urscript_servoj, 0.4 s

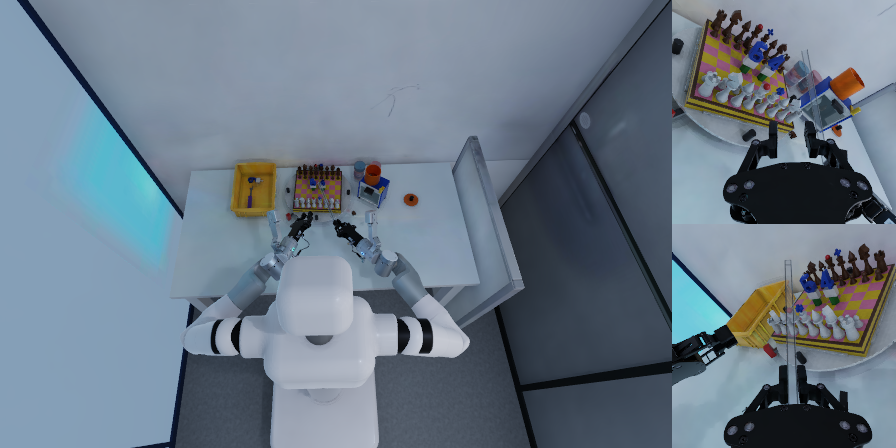R joints 7 38 -34 -107 64 11 0, 478 -49 136, 74 65 -18, 51 -71 -50, 9. L joints -11 35 40 -118 -75 -1 34, 490 68 169, 90 -36 -22, -14 -74 65, 27. Camera -175 -29 1339, 47 -1 -88, 0 -100 1
servoj([0.1292, 0.6603, -0.5864, -1.8711, 1.1237, 0.1865, -0.0086]) # right
rq_move(220) # right
servoj([-0.1892, 0.6190, 0.7056, -2.0642, -1.3100, -0.0132, 0.5863]) # left
rq_move(157) # left

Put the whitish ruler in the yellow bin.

servoj([0.0983, 0.5643, -0.6236, -1.8909, 1.0978, 0.1290, -0.0824]) # right
rq_move(255) # right
servoj([-0.2000, 0.5502, 0.7174, -2.0443, -1.2994, -0.0411, 0.6147]) # left
rq_move(154) # left
